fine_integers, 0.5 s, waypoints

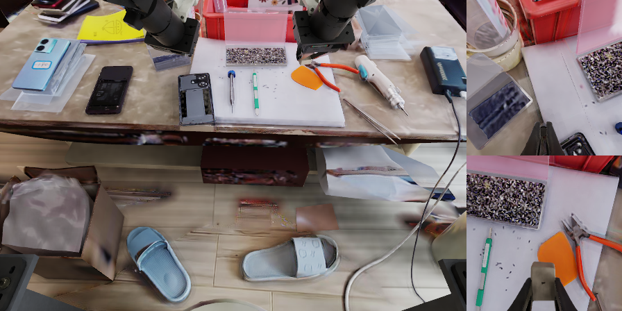R 420 -137 87, 41 13 -90, 19 -98 -5, 23. L 474 110 63, 57 -22 -79, -35 -94 1, 8. Camera -86 4 417, 60 1 -80, 1 -100 0
41984,-13678,8688,-29660,-2646,-6600,2301,47420,11011,6348,28119,-5102,9638,804

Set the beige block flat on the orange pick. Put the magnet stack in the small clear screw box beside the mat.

42555,-15051,3753,-30832,-48,-5811,1602,48286,12898,6998,24933,-11380,8540,244
